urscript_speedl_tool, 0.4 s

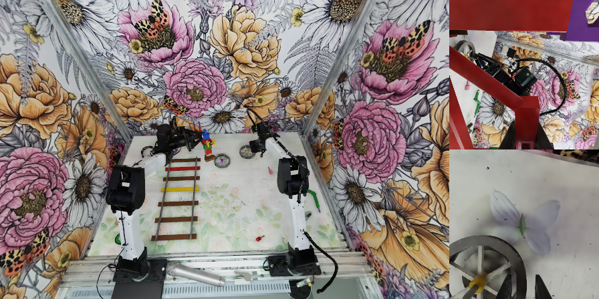R 176 828 693, -13 85 50, 96 -1 27, 22. L -109 646 622, 90 7 42, -3 -97 23, 16. Camera 885, 0 77 63, 100 0 0

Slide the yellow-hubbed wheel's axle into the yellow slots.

speedl(in_tool([-0.003, 0.001, 0.002, 0.00, -0.01, 0.00]), a=5) # right
rq_move(206) # right
speedl(in_tool([0.000, 0.000, 0.000, 0.00, 0.00, 0.00]), a=5) # left
rq_move(255) # left
